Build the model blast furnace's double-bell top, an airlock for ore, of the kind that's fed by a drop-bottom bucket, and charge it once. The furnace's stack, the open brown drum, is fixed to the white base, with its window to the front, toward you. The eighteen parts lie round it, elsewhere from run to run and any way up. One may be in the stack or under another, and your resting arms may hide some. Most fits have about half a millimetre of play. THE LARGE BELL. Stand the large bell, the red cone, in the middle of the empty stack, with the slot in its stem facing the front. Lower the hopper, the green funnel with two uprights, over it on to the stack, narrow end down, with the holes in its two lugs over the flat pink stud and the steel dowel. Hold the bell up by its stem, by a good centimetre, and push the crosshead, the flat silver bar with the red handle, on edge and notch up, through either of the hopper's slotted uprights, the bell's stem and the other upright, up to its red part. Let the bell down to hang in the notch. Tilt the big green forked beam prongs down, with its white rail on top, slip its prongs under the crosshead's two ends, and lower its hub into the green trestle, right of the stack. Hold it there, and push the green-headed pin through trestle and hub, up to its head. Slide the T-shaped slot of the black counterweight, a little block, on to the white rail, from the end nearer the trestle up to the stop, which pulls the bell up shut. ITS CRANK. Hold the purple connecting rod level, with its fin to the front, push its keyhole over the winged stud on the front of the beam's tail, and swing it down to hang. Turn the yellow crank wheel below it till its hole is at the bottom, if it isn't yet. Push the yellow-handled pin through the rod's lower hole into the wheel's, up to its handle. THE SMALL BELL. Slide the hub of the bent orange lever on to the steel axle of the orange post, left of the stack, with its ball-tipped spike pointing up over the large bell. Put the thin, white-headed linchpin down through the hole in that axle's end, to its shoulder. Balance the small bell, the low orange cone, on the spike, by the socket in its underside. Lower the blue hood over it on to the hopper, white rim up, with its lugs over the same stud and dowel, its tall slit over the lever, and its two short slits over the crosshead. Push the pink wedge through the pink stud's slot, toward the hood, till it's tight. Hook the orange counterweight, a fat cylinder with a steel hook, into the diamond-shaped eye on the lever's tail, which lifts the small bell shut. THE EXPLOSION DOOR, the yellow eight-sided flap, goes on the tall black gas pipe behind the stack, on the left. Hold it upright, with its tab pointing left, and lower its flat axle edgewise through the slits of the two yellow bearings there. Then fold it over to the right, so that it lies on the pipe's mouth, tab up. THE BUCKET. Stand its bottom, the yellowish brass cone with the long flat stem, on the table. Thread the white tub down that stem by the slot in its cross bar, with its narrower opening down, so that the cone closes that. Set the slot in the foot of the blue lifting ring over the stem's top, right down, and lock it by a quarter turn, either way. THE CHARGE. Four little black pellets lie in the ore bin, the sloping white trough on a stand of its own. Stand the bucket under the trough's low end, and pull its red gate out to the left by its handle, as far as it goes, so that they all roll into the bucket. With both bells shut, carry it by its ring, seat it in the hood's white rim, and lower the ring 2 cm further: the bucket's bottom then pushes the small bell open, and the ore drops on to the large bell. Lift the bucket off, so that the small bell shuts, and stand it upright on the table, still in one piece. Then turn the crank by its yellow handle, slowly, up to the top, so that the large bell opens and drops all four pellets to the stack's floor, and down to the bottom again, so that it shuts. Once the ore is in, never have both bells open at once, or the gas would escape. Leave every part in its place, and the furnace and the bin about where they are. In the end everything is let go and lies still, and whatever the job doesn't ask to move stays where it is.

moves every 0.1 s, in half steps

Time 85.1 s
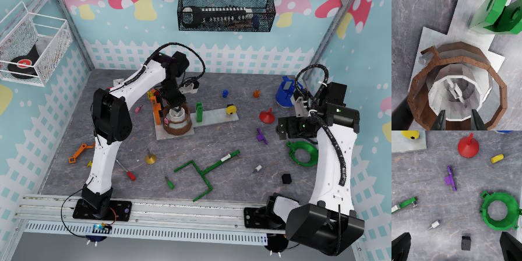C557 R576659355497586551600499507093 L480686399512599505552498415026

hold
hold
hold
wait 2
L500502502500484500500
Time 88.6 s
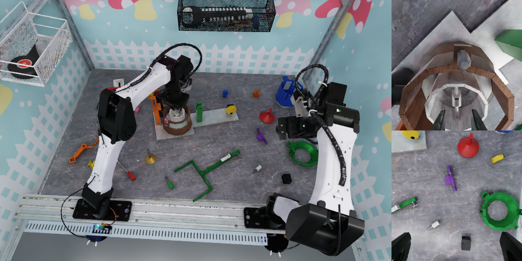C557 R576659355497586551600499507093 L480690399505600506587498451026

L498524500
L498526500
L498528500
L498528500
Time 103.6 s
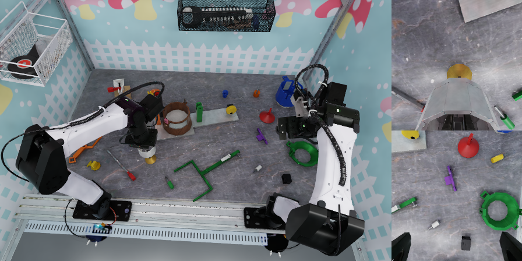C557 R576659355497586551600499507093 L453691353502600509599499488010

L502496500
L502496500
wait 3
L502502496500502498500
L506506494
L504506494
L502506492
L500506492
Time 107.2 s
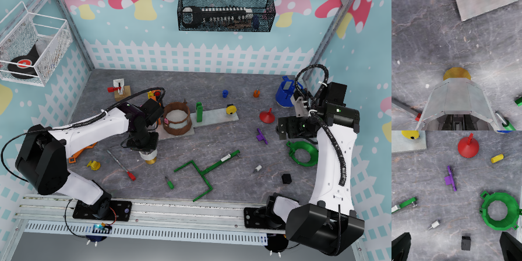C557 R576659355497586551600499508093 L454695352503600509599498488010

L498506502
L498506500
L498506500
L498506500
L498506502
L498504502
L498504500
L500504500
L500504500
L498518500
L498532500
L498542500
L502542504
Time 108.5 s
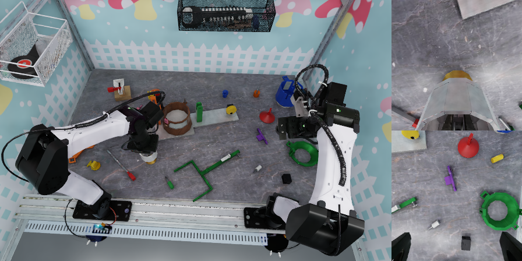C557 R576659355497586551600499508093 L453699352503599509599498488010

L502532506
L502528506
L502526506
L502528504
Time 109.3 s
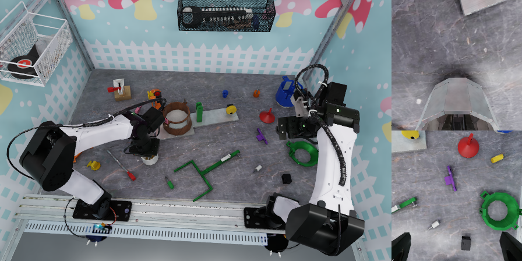C557 R576659355497586551600499508093 L454705352503600509599498488010

L500522502
L500516502
L500512502
L500508502
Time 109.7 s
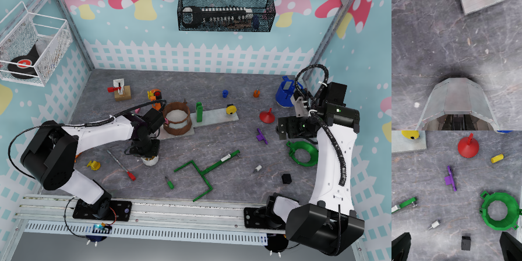C557 R576659355497586551600499508093 L454707352503600509599498488010

L498508502
L498508502
L498508502
L500508502
L500508502
L500506502
L498506502
L500506502
L500504502
L500504502
L500504502
L500504502
L500504502
L500504502
L500504502
L500504502
L500504502
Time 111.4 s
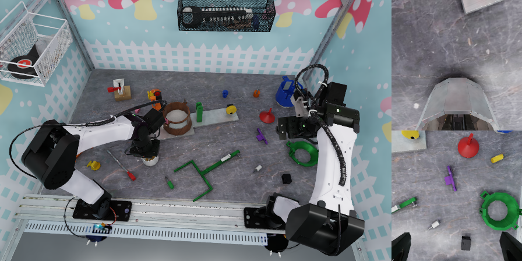C557 R576659355497586551600499508093 L454707352503600509599498488010

L500504502498500500516
L500504502498500500516
L500502500498500500511
hold
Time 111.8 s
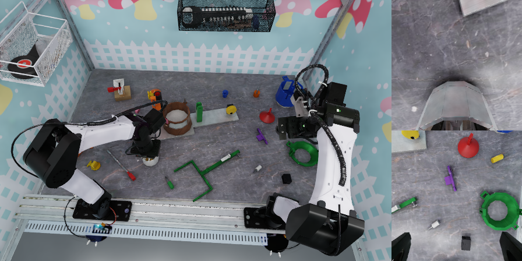C557 R576659355497586551600499508093 L454708352503600509599498488025

hold
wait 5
L500474498
L500450496
L500426496
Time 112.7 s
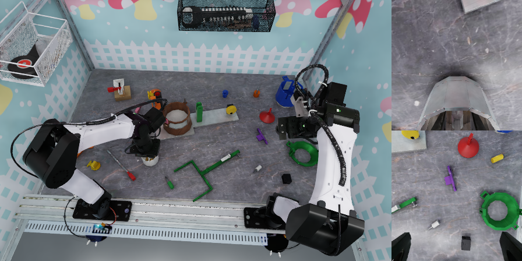C557 R576659355497586551600499508093 L454705352503600507599498488025

L500414496
L493412488
L485416483
L455436481498504498500
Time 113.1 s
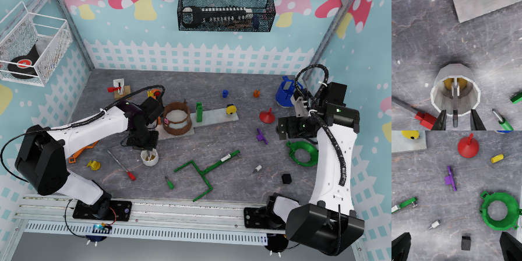C557 R576659355497586551600499508093 L454692353505599509599496488025

L431452480500508494500
L427470482500508494500
L425486476502514496500
L424498472502520496500
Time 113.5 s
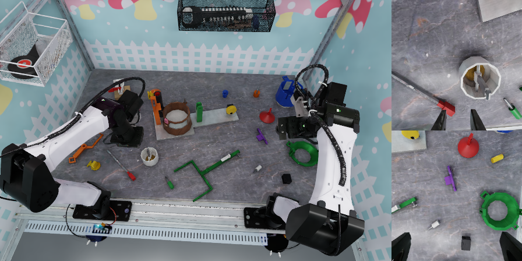C557 R576659355497586551600499508093 L442686352509599512599493489025

L422502472504520496500
L422498472510522495500
L426498472514526495500
L430502472514526495500
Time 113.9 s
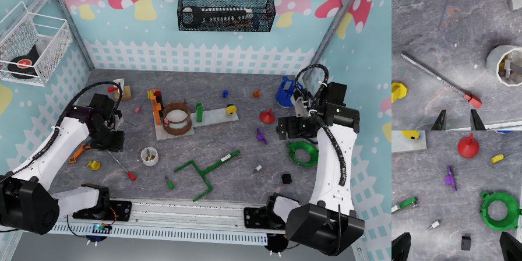C557 R576659355497586551600499508093 L427686348511598516599491487025

L432502472516528497500
L432504472518530495500
L436504474518530495500
L438506473520532497505
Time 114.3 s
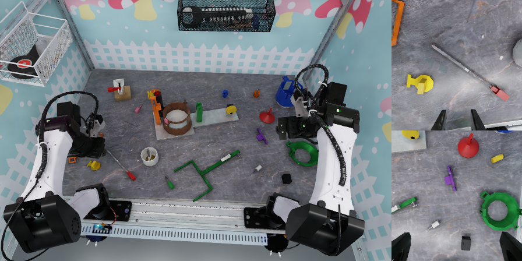C557 R576659355497586551600499508093 L412686344513596524598491484026

L442508473522536497500
L448510473524534497500
L454520475528536500500
L465528478532538500500
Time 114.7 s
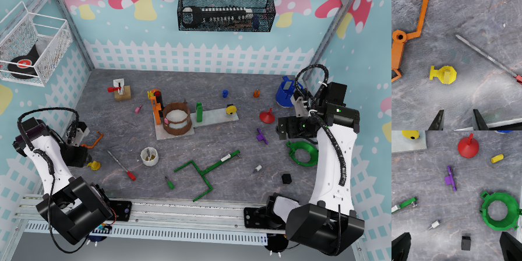C557 R576659355497586551600499508093 L400688338514594532598492480029

L471532484532534502500
L486518499526532503500
L495518512524530507500
L499522516522524505500
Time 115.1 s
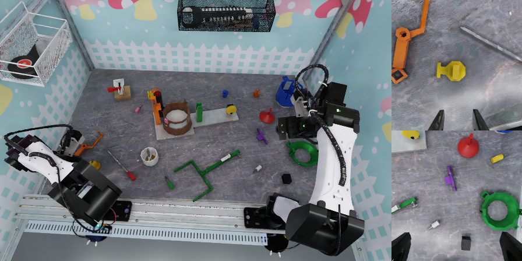C557 R576659355497586551600499508093 L396692336517591538595495470029

L499528512520516503500
L497522512516510503500
L499518516514508503500
L503514520512506501500
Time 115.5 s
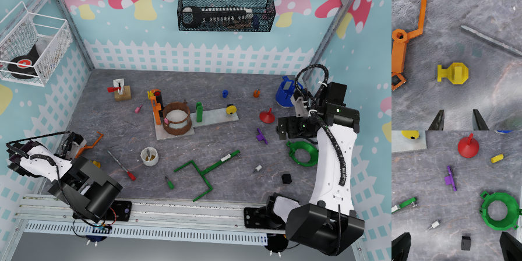C557 R576659355497586551600499508093 L395696336517589542594498466029

L505516520510506499500
L507516520508504500500
L507512516508504498500
L509510516508502498500
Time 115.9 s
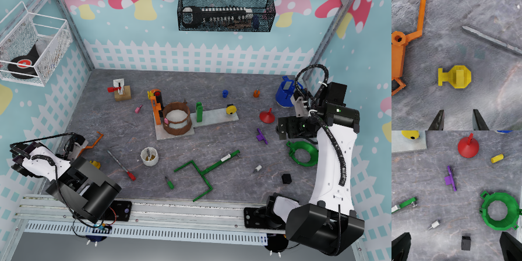C557 R576659355497586551600499508093 L395698337517589543594499465029

L507510516508500498500
L509510514506502498500
L509506512506502496500
L509502510506502496500
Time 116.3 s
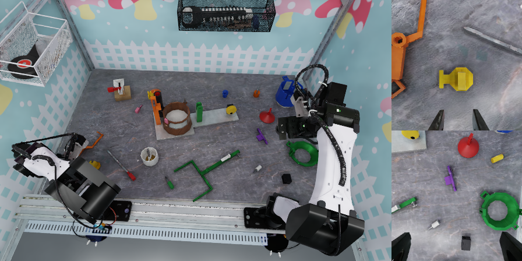C557 R576659355497586551600499508093 L395699338517589543594500465029

L508502508506500496500
L508500508506500498500
L510500507506500498500
L510500507506502496500
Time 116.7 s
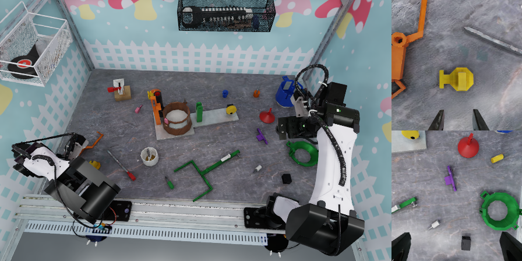C557 R576659355497586551600499508093 L395699338516589543594500465029

L510500507506502496500
L510502507506502496500
L510500507506502496500
L510502507506502496500
L510502507506502496500
L510502507506502496500
L510502507506502496500
L510502507506502496500
L508500506
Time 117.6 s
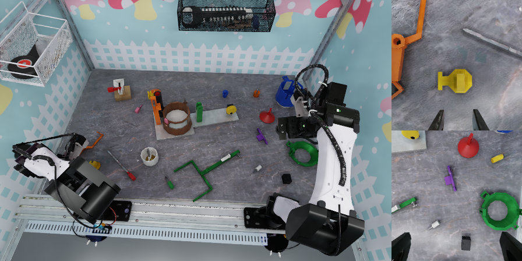C557 R576659355497586551600499508093 L395699338518588544594499465029

L506498506
L502498504
hold
hold
